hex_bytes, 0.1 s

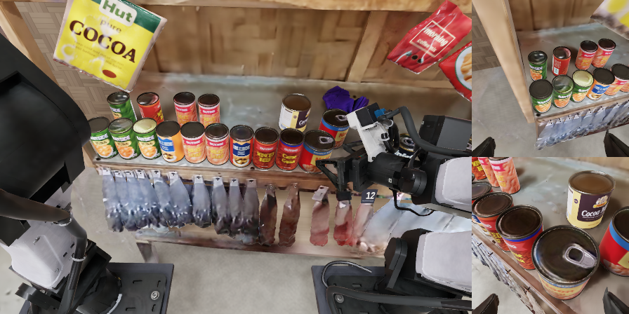R 203 419 385, -54 43 72, 82 7 57, 83. L -337 272 338, 28 48 83, 95 -1 -31, 86. Camera 494, 0 74 67, 100 0 0

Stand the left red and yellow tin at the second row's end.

80080080080080080017D800800800800800800105
